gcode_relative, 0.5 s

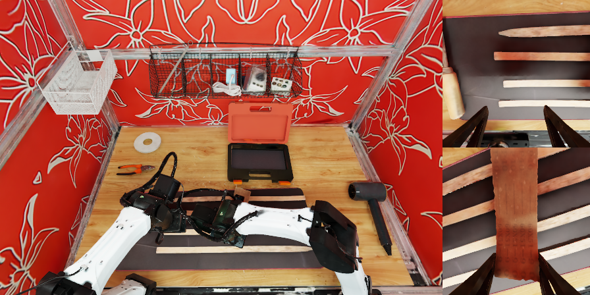R 194 44 57, 29 -9 -95, -35 -94 -2, 58. L 207 245 100, 23 0 -97, 1 -100 0, 84. Camera -124 69 875, 65 0 -76, -1 -100 -1

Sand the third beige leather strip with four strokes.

T1 G91 G1 X-6.6 Y13.9 Z-13.2 A0.5 B1.0 C-9.0 S42.4
T2 G91 G1 X0.0 Y0.0 Z0.0 A0.0 B0.0 C0.0 S84.3
